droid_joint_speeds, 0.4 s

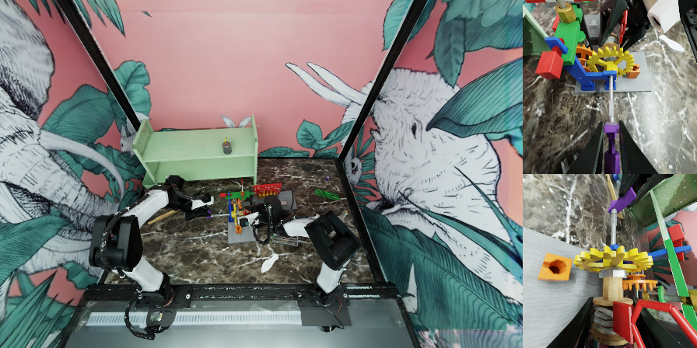R joints 34 101 42 27 -24 -68, 324 1 72, 40 77 -50, 71 8 70, 48. L joints -3 96 63 -49 44 79, 309 173 105, 7 -70 -71, -100 -10 -1, 18. Camera -106 -46 891, 63 -2 -77, -1 -100 2

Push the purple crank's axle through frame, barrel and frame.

[0.00, 0.00, -0.01, 0.01, 0.00, 0.00, 0.95, -0.08, 0.00, -0.01, 0.08, -0.01, -0.11, 0.84]
